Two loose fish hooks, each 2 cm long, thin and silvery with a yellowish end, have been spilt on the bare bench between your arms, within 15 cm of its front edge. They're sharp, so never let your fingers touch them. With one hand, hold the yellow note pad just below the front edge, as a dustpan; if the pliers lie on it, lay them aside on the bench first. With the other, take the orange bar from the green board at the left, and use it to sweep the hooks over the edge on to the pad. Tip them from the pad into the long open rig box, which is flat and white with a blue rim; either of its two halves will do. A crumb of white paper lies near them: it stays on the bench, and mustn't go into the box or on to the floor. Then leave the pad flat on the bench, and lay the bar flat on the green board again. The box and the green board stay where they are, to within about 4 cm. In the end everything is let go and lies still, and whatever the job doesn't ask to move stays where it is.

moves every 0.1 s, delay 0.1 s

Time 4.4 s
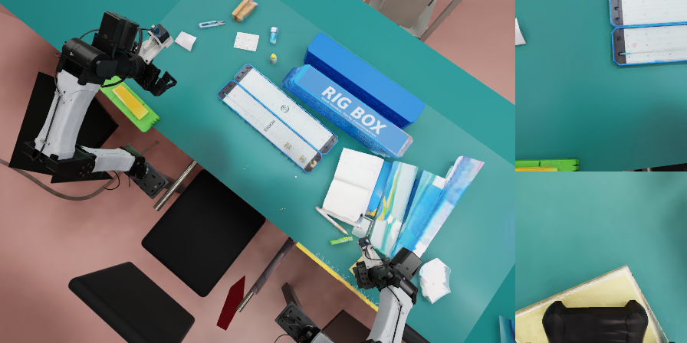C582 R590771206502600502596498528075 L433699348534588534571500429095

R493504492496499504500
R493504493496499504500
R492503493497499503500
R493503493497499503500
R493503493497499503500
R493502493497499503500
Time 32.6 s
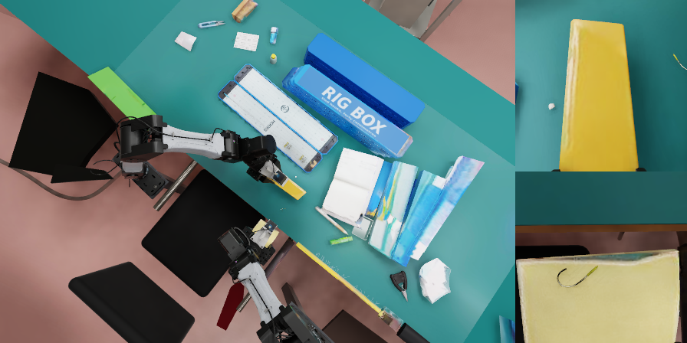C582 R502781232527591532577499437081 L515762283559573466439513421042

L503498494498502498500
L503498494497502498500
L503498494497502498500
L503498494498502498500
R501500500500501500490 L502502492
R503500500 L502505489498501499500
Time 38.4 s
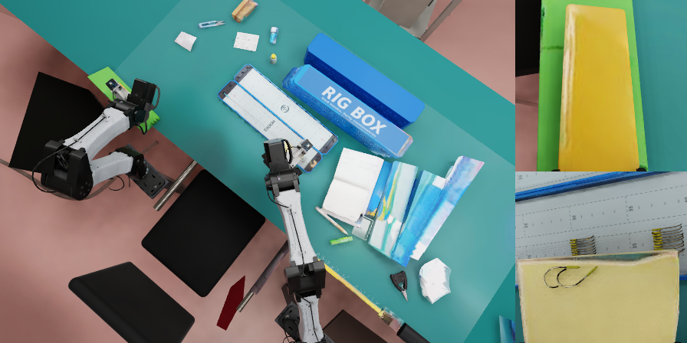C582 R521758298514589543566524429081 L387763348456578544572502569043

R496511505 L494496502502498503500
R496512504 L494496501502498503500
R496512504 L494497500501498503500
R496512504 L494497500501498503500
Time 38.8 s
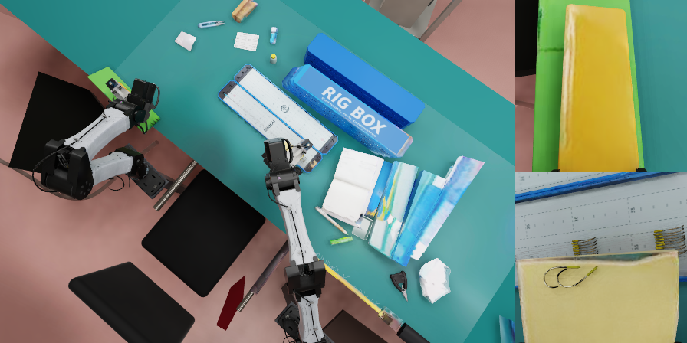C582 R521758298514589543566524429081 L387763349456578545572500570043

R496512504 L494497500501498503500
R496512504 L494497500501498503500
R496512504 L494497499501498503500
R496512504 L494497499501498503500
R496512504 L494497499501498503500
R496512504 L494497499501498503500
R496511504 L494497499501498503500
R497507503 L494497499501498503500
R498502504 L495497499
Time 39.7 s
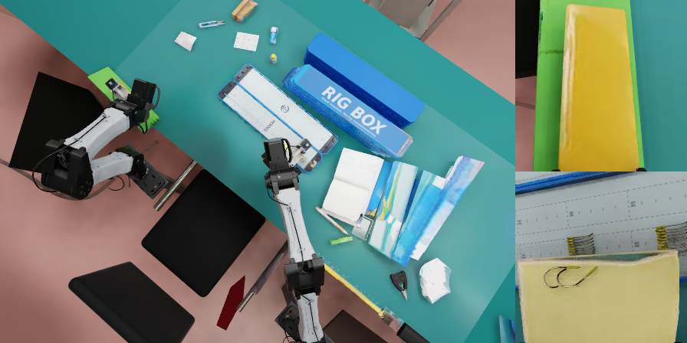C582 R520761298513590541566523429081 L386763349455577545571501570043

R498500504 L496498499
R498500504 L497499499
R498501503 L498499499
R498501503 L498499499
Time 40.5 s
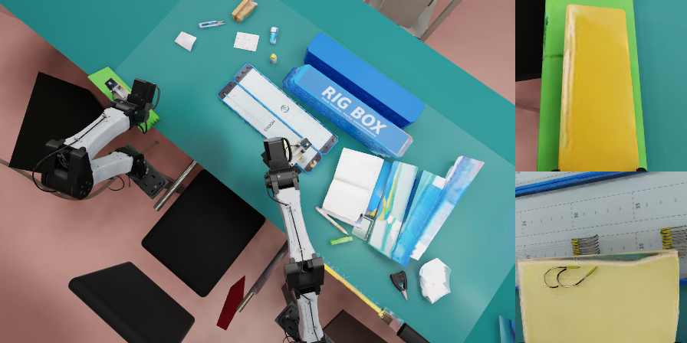C582 R520760299513590542566524429081 L386762349454576545571501570043

R499503501
R499503501
R499503501
R499503501
R499503501
R499503501
R499502501
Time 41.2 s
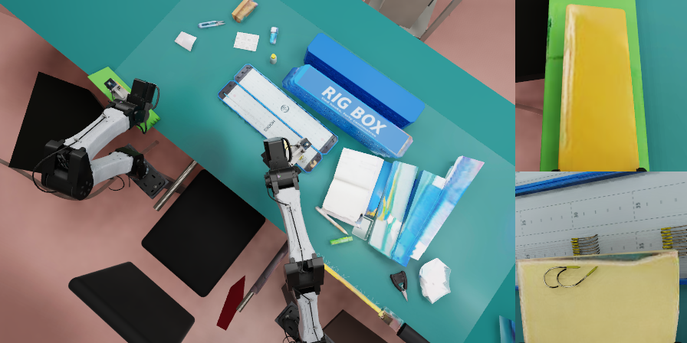C582 R520760299513590542566523429081 L385762349453576545571502571043

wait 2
R499498501
R499498501
R499497503501499502490 L500501500
R498497504502499503490 L500502500
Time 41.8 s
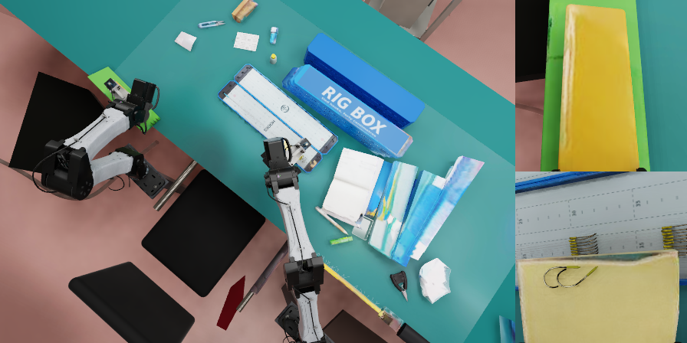C582 R520761299512590541567523429081 L385762349453576545571502571043

R498495508503498508490 L501504500
R498494511504498512490 L501505501
R497493514505497516490 L501506502
R496491515506497518490 L502507503
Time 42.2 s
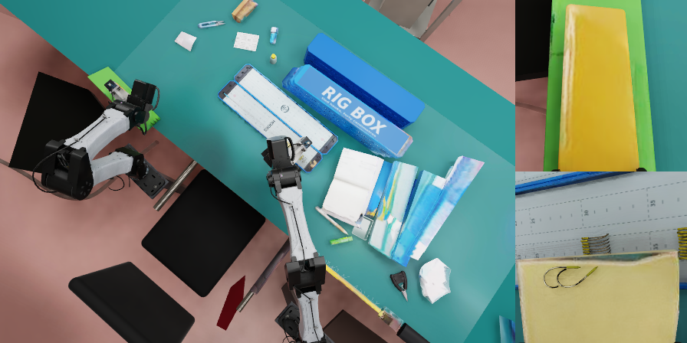C582 R520761302503590544565531431081 L385763348453576544570502571043

R493490516506496518490 L502507504
R491490515507495518490 L502507504
R490491514507496516490 L502507504
R492492514507496515490 L502506504
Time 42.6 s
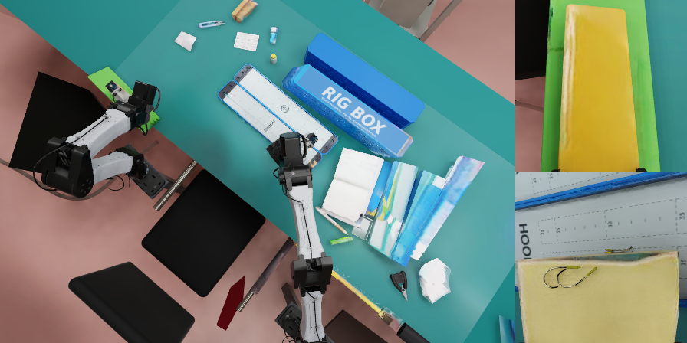C582 R519758306487586549560546435081 L385766348453577544570503571043

R493494512506497513490 L502506504
R495497510506497513490 L502505504
R496499510505497513490 L502505504
R496499509505497513490 L502504503
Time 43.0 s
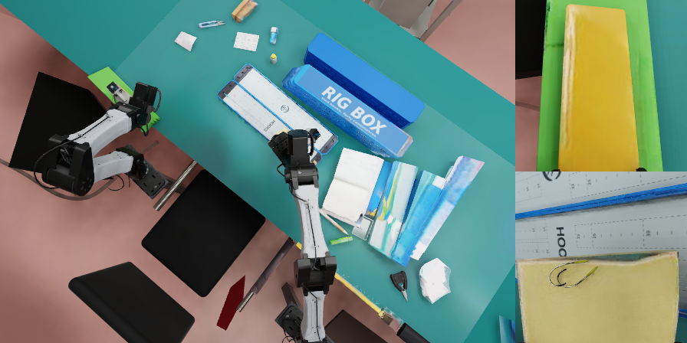C582 R519757310477581553556556439081 L385767348453577544570502571043

R496495511506498512490 L502504503
R496496510506498512490 L502504503
R495499507504498510490 L502504503
R495501505503498508490 L502505503
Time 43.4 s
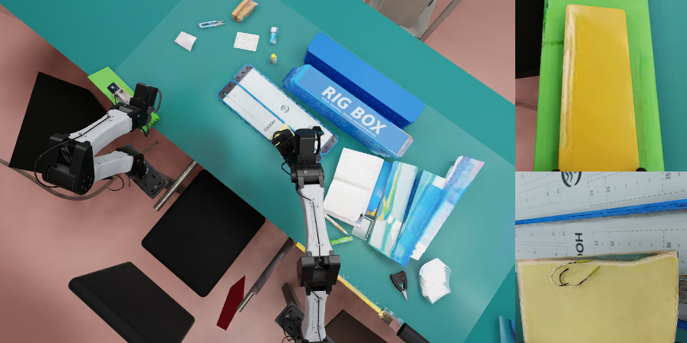C582 R519755313469576557552564443081 L385768348453576544570502571043

R496501503502499505490 L502504503
R496504501501500504490 L502503503
R497506499 L502502503
R498506498 L502502503
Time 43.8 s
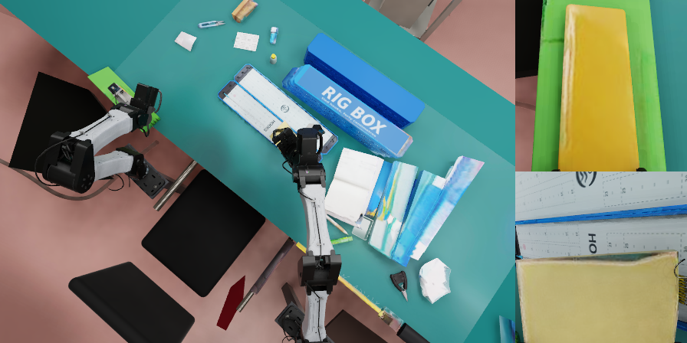C582 R518755314466573559550568446081 L385769348453576544570502571043

R498502499 L502501503
R498501499 L502501503
R499501499 L502501502
R498501499 L502501503
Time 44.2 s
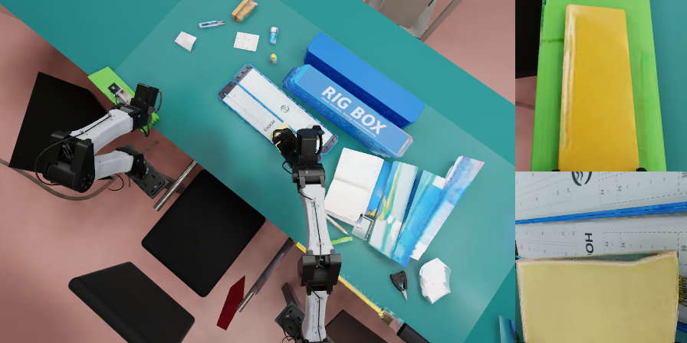C582 R518755314465573559550568446081 L385769348453576544570502571043

R498502499 L502501502
R499502499 L502501502
R499501499 L502501502
R499502499 L502500502
R498502499 L502501502
R499502499 L502501502
R499502499 L502501502
R499498497499500500490 L502501502500501499508
R499495496499501499490 L502500502
R498488491498502495490 L502500502500501499514
R497480487497502491490 L502500502500501499509
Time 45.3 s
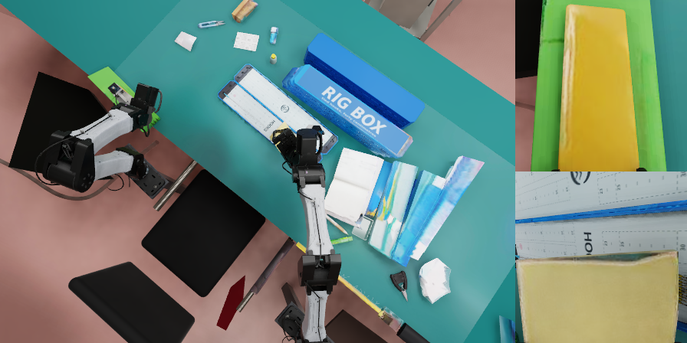C582 R518756314466574558550567445081 L385769348453576544570502571045

R496475480494503487490 L502501501500501500519
R492468476493502483490 L501501500499501500513
R489475469489502481490 L501501499499501500512
R490487462485502480490 L501501499499500500505
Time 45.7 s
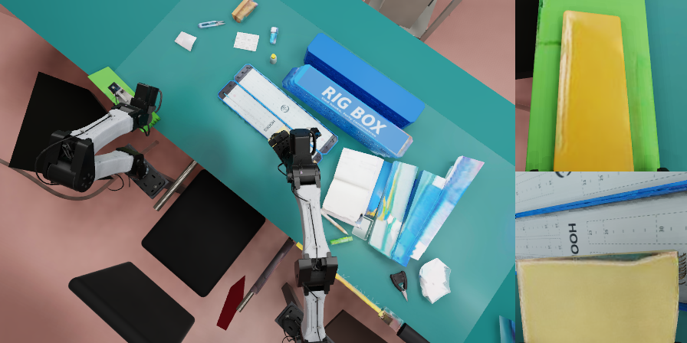C582 R516752309477582553557555439081 L385769349453576545570501571068

R492503453481502479490 L501497499
R495519446477503477490 L501493499
R496531440474503476490 L500482499
R495531438475503475490 L501472500
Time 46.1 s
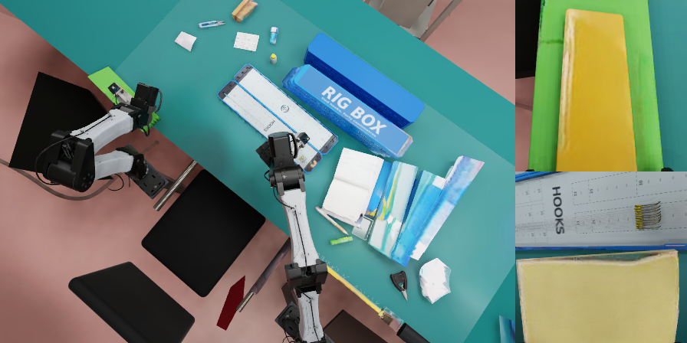C582 R510751297494592539566533433081 L385768348453576544570502571070

R496530442478503477490 L502457502
R498529446481503479490 L501450499
R504533457484504483490 L499448495497501501500
R508530468489504487490 L498449491495501501500
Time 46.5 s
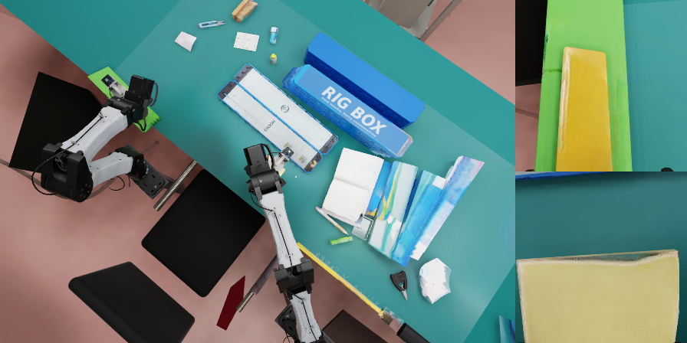C582 R506760284509597523571510430081 L386755352454575548570497571070

R509524482495504491490 L497462489494501502500
R509523490498504494490 L497473488493501502500
R506514496501503496490 L497488488493501502500
R505508499502502497490 L498494490495501501500
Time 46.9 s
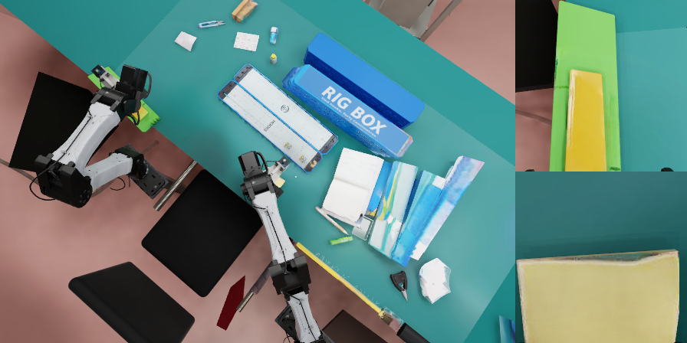C582 R506771278516598514571499429081 L386743351454575547570499571070

R504503499502502497490 L499496494497501501500
R505500498501502497490 L500496496
R505500496500502497490 L500495498
R506499495500502497490 L500495498
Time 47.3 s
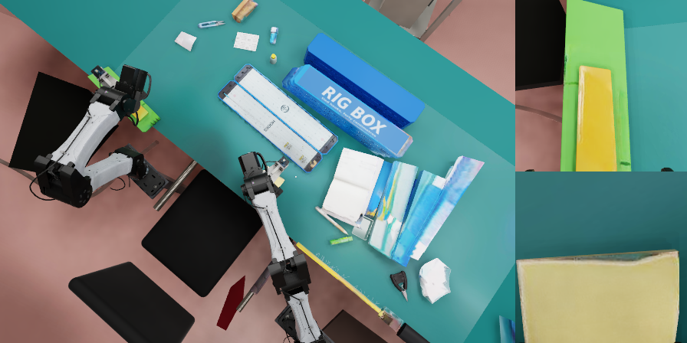C582 R506773279516597516570500429081 L385743350453576545570501571070

R506499493499502497490 L500495498
R506499492499502497490 L500495498
R506499492499502497490 L500495498
R506498491498502497490 L501495498
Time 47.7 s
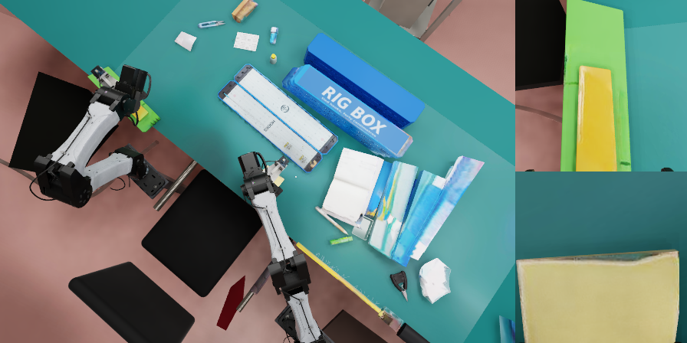C582 R506773280516597518571501429081 L385743349453576545570501571070

R506498491498502497490 L501495499
R506498491498502497490 L501496500
R506498492498502497490 L501497501
R506498492498502497490 L501497501
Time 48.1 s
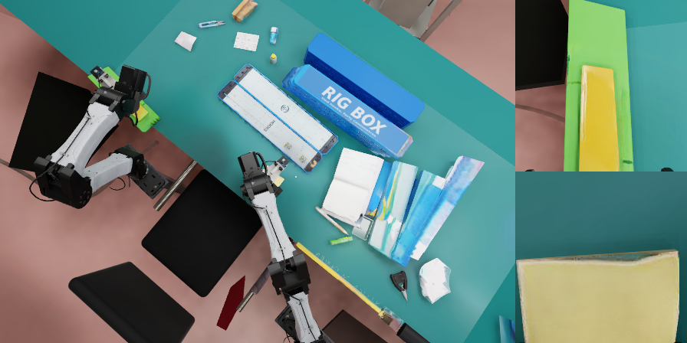C582 R506773280517597518571501429081 L385742349453576545570502571070

R505498492498502497490 L501497501
R505498492498502497490 L501497501
R506498492498502497490 L501497501
R506498492498502497490 L501497501
R506498492498502497490 L501497501
R506498492498502497490 L501498501
R505498492498502498490
R505498492498502498490
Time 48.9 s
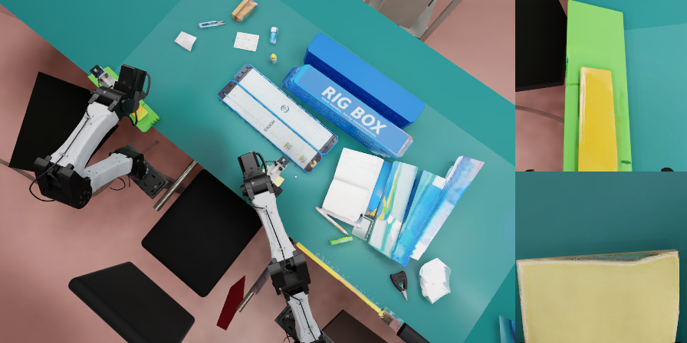C582 R506773280517597518570501429081 L385742349453576545571501571070

R505498492498502498490
R505498492498502498490
R505498492498502498514
R505498492498501498506
R505498492498501498500
R503498494
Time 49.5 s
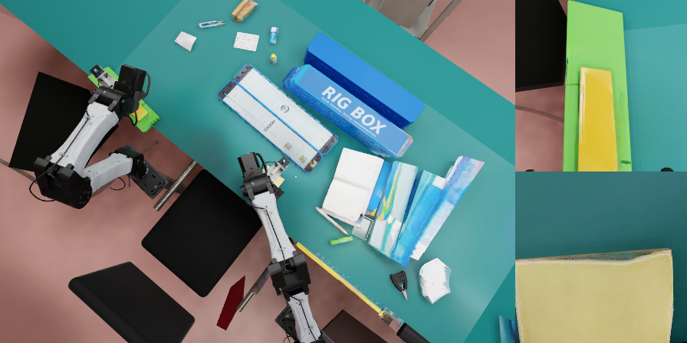C582 R506773279518597517569500428088 L385742349453576545571501571070

R503498494
R503498494
R503498494
R503498494498500498507
R503498495499500498507
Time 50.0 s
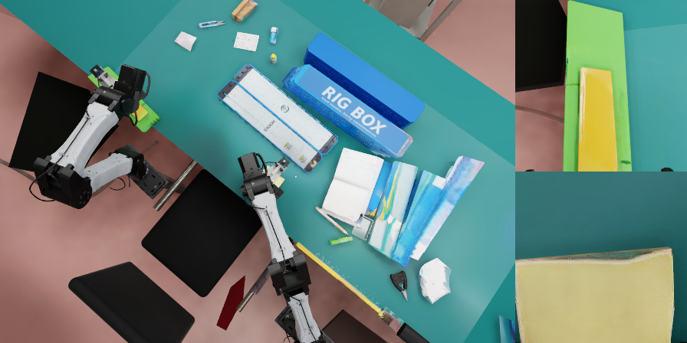C582 R507773279518597517569500428090 L385742349453576545571501571070

R502498496
R501499497
R501499498
R501499498
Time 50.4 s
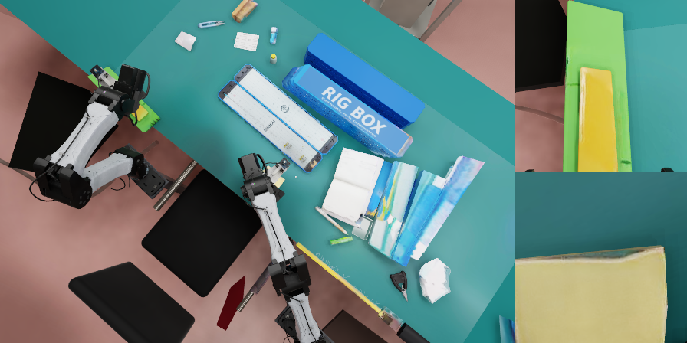C582 R507773278519597517569499428093 L385742349453576545571501571070

R501498498
R501498498
R501488498
R501478498
R501463499501500498500
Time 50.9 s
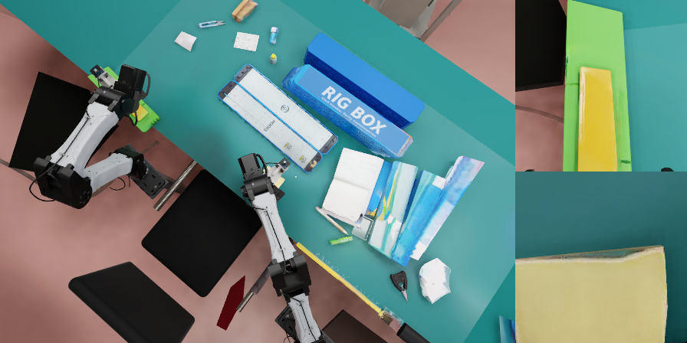C582 R508772277519597515569497428093 L385742349453576545571501571070

R499451503505500496500
R500442505514500488500
R501438503521499479500
R498435505526499476500
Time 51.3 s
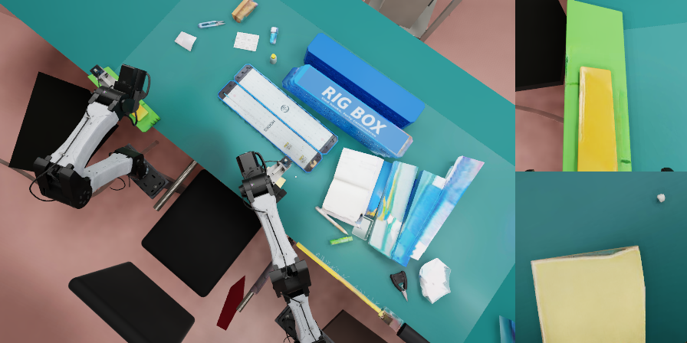C582 R509762277526594519569496427093 L385742349453576545571501571070

R496432513530500478500
R498445521527502486500
R500460524521503493500
R503475519514503497500
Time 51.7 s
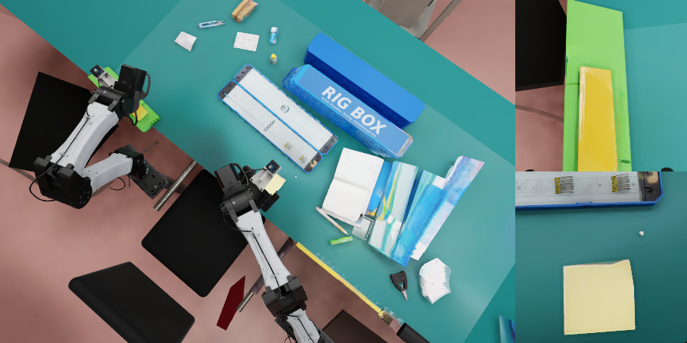C582 R506746278543581539571497429093 L385742349453576545571501571070

R501480516511502500500
R500485513508501501500
R499487511507501502500
R499487510507501502500
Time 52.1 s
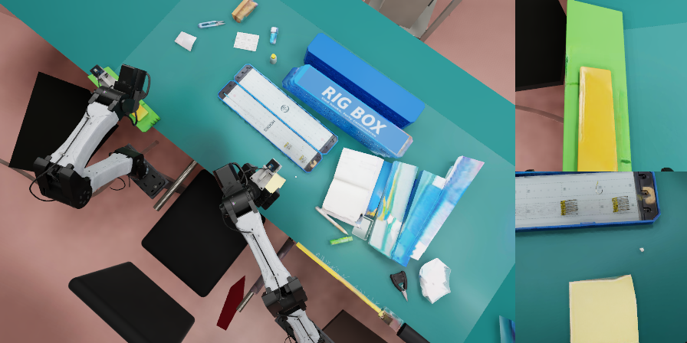C582 R506744279545578543570498428093 L385742349453576545571501571070

R499487510507501502500
R499487510507501502500
R499488510506501502500
R499488509506501501500
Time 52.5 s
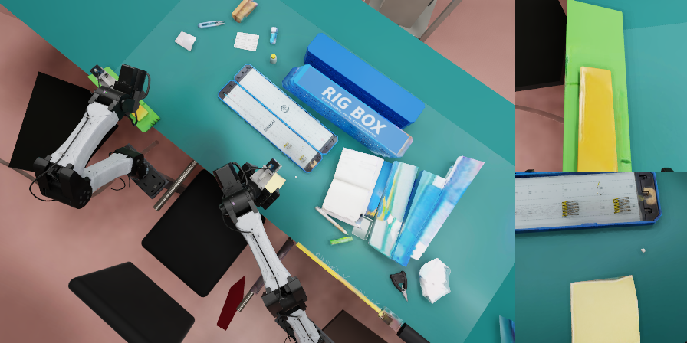C582 R506744280545578543570499428093 L385742349453576545571501571070

R499488509506501501500
R499488509506501501500
R499488509506500502500
R499488509506500502500
R499489508505500502500
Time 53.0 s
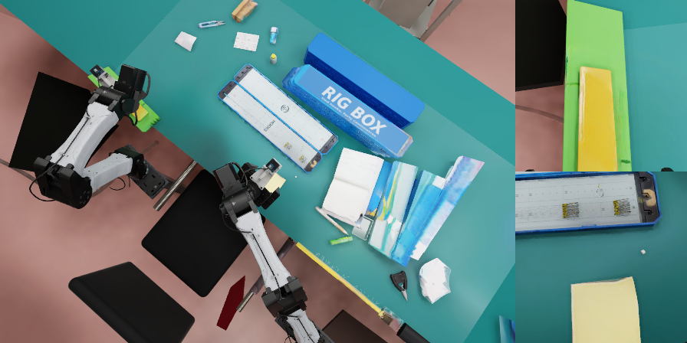C582 R506743280545577544570500428093 L385742349453576545571501571070

R499489507504500501500
R499489507504500501500
R500490506504500501500
R500492505503500501500
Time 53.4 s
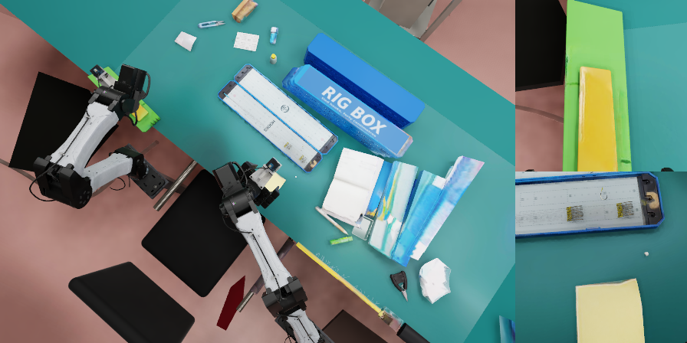C582 R506742281545577545570501428093 L385742349453576545571501571070

R500494505503500501500
R500494505503500501500
R500493505503500501500
R500494505503500501500
R500494505503500501500
R500494505503500501500
R500494505503500501500
R500494505503500501500
R500494504
R500494503
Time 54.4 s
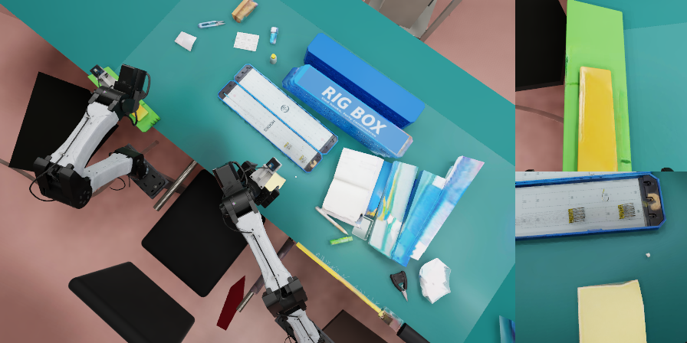C582 R506742281545577546569502428093 L385742349453576545571501571070

R500494502
R500495502
R500495502
R500495501
R500495501
R500495501
R500495501
R500495501
R500495501
R500495501
R500495501
R500495501
R500495501
R500495501
R499495501
R499495501
R499495501
R500496500
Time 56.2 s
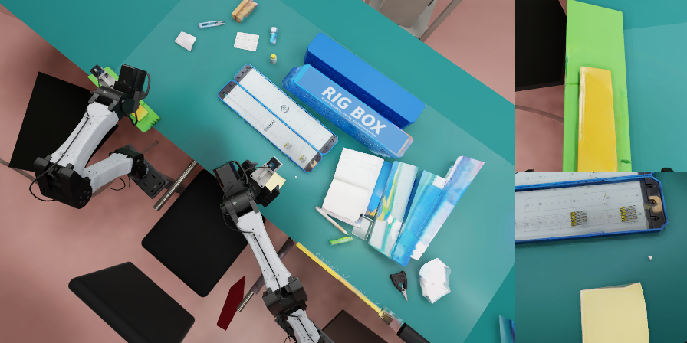C582 R506742282545577546569503428093 L385742349453576545571501571070

R500496500
R500497500
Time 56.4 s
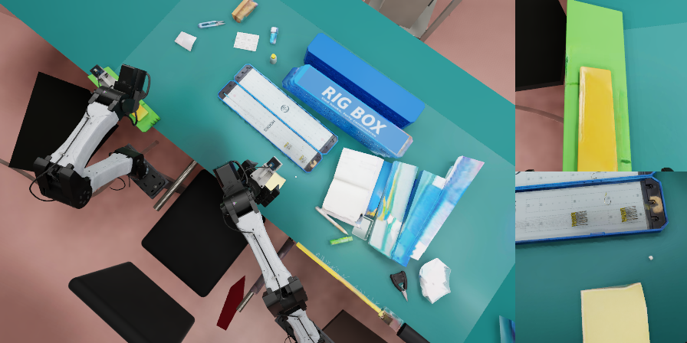C582 R506742282545577546569503428094 L385742349453576545571501571070

done
